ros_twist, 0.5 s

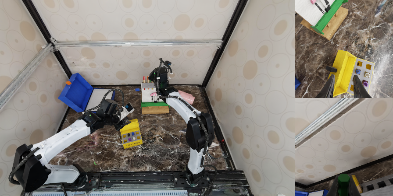R 551 -119 338, 97 8 -21, -5 -84 -54, 15. L 279 57 204, 40 -55 -73, -85 -53 -7, 31. Camera -127 -55 897, 64 -1 -77, -1 -100 0

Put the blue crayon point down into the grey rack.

right_twist: {linear: {x: 0.046, y: -0.056, z: 0.007}, angular: {x: -0.26, y: -0.20, z: -0.18}}
right_gripper: {position: 0.000}
left_twist: {linear: {x: -0.026, y: -0.015, z: -0.053}, angular: {x: 0.28, y: 0.19, z: -0.26}}
left_gripper: {position: 0.026}
